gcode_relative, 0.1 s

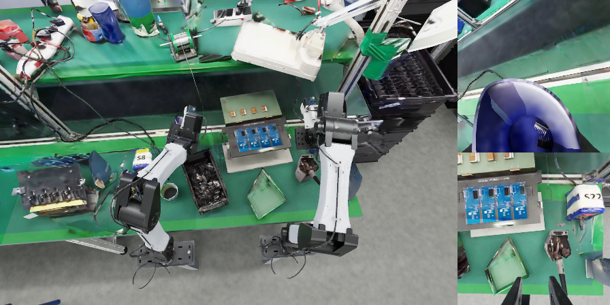R 279 -274 305, 45 2 -89, 2 -100 -1, 29. L 450 160 157, 72 35 -60, -1 -86 -52, 65. Camera -108 -20 980, 47 -1 -88, -7 -100 -2

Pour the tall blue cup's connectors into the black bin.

T1 G91 G1 X0.0 Y0.0 Z0.0 A0.0 B0.0 C0.0 S29.5
T2 G91 G1 X-9.3 Y-3.1 Z3.5 A3.8 B2.9 C-4.6 S47.6
